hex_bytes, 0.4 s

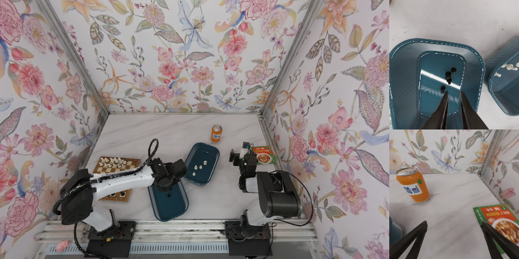R 267 793 490, 10 34 94, 100 -3 -9, 95. L -119 795 313, -1 96 30, 87 -14 48, 22. Camera 882, 1 77 63, 100 -1 0

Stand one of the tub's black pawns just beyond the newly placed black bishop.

8008008008008008000007D87FD875820804821C5B
